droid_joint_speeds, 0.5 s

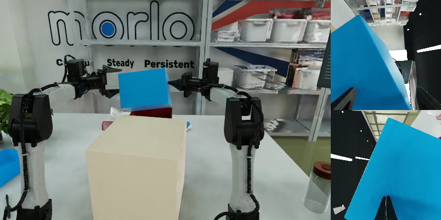R joints 9 105 103 3 -57 88, 471 -91 420, 40 92 0, 3 -1 -100, 0. L joints -4 102 99 5 60 -88, 472 134 426, 45 -89 2, -7 -2 100, 86. Camera -493 -81 638, 94 1 -34, 2 -100 1

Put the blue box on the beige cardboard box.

[0.05, -0.38, -0.42, 0.04, 0.07, -0.01, 1.00, -0.05, -0.38, -0.41, 0.04, -0.06, 0.00, 0.09]
